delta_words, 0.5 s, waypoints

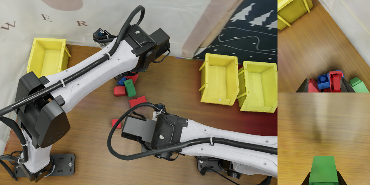R 64 650 4, -1 99 -13, 100 0 -3, 32. L -77 604 270, -44 83 34, 66 4 75, 45. Camera 728, 1 96 27, 100 -1 0

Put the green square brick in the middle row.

R left 1 down 19 near 2 tipnear 1 ccw 3 close 32 L right 18 down 21 away 12 tipaway 4 ccw 4 tipleft 1 open 1
